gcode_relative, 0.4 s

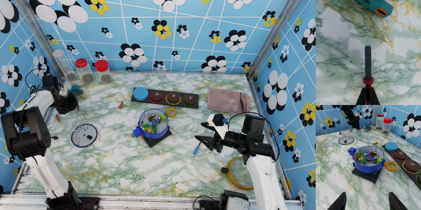R 247 -196 214, 44 83 -34, 88 -47 0, 58. L 453 394 56, 41 -17 -90, 44 -82 36, 7. Camera -93 -31 884, 56 1 -83, 2 -100 1

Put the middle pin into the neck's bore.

T1 G91 G1 X0.0 Y0.0 Z0.0 A0.0 B0.0 C0.0 S57.3
T2 G91 G1 X-40.3 Y-90.7 Z28.3 A6.0 B-0.2 C-21.6 S0.0
